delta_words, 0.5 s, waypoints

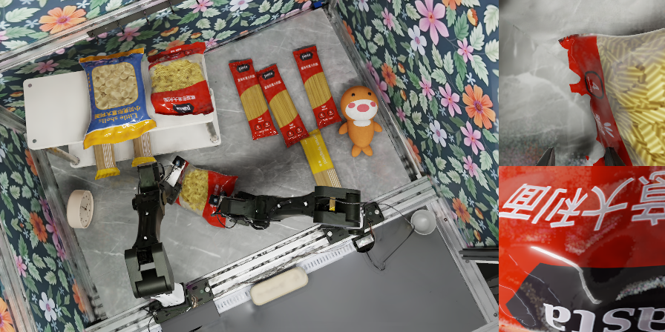R -53 1509 148, -39 91 16, 27 -5 96, 16. L -261 1492 228, 15 92 37, 85 8 -52, 37. Camera 1524, 0 98 19, 100 0 0

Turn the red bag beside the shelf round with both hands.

R left 45 up 16 near 40 tipnear 1 ccw 1 tipleft 5 open 1 L right 40 down 8 away 15 tipnear 5 cw 7 tipright 2 close 1
